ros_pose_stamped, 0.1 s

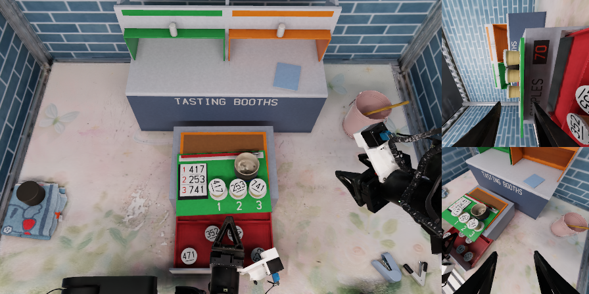R 266 -250 261, 63 44 -64, 57 -82 0, 57. L 182 -15 138, 100 -8 0, 0 2 -100, 49. Camera 2 -4 867, 45 1 -89, 1 -100 -1
right_pose: {position: {x: 0.2663, y: -0.2501, z: 0.2612}, orientation: {x: -0.864, y: -0.272, z: -0.405, w: 0.127}}
right_gripper: {position: 0.0575}
left_pose: {position: {x: 0.1823, y: -0.0146, z: 0.1383}, orientation: {x: -0.474, y: 0.525, z: -0.514, w: 0.486}}
left_gripper: {position: 0.0492}

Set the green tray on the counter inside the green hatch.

right_pose: {position: {x: 0.2664, y: -0.2501, z: 0.2613}, orientation: {x: -0.864, y: -0.271, z: -0.404, w: 0.127}}
right_gripper: {position: 0.0578}
left_pose: {position: {x: 0.1979, y: -0.0151, z: 0.1347}, orientation: {x: -0.491, y: 0.508, z: -0.515, w: 0.486}}
left_gripper: {position: 0.0386}
